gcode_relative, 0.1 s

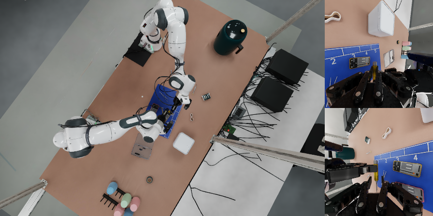R 473 -9 195, -2 70 -71, 1 -71 -70, 36. L 512 3 196, 2 -71 -71, 2 -71 71, 14. Camera 513 -136 1423, -7 10 -99, 84 54 0

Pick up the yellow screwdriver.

T1 G91 G1 X0.0 Y-0.2 Z0.5 A0.0 B0.0 C0.0 S36.0
T2 G91 G1 X0.0 Y0.0 Z0.0 A0.0 B0.0 C0.0 S0.1
